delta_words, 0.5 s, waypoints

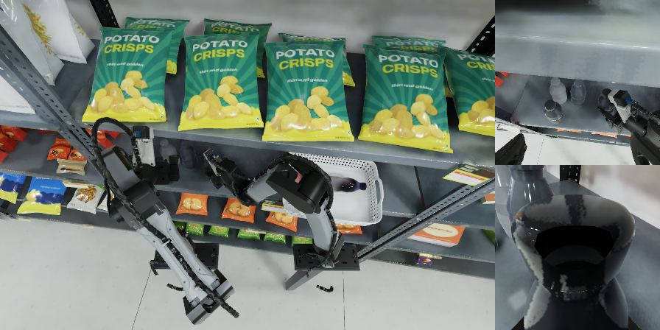R -124 868 505, -54 43 72, 76 -12 64, 57. L -236 606 376, 3 55 84, 100 -2 -2, 93. Camera 928, 0 86 50, 100 0 0

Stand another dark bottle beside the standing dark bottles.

R left 24 up 12 away 26 tipaway 5 tipleft 11 close 21 L right 0 tipaway 0
